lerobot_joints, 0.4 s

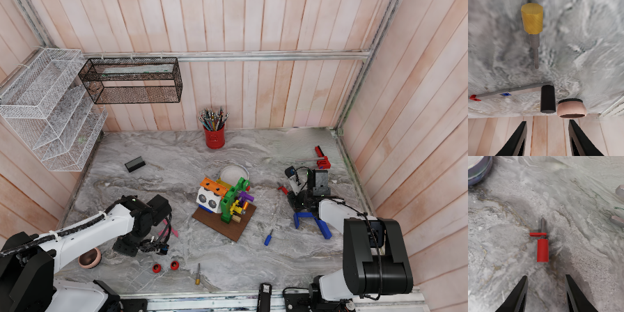R joints -2 82 38 -3 -11 -27, 355 -284 50, 62 19 -76, 44 -89 14, 37. L joints -34 78 47 -68 -29 65, 184 285 72, 11 50 -86, -98 21 0, 43. Camera -115 -55 858, 63 -1 -77, -3 -100 -1
{"right_j1.pos": -1.5, "right_j2.pos": 82.1, "right_j3.pos": 38.3, "right_j4.pos": -2.7, "right_j5.pos": -11.5, "right_j6.pos": -27.1, "right_grip.pos": 35, "left_j1.pos": -33.6, "left_j2.pos": 78.4, "left_j3.pos": 47.2, "left_j4.pos": -68.3, "left_j5.pos": -29.0, "left_j6.pos": 64.7, "left_grip.pos": 40}

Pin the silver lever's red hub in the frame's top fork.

{"right_j1.pos": -1.2, "right_j2.pos": 82.6, "right_j3.pos": 38.3, "right_j4.pos": -1.9, "right_j5.pos": -12.0, "right_j6.pos": -26.5, "right_grip.pos": 34, "left_j1.pos": -33.6, "left_j2.pos": 78.4, "left_j3.pos": 47.2, "left_j4.pos": -68.4, "left_j5.pos": -29.0, "left_j6.pos": 64.7, "left_grip.pos": 39}
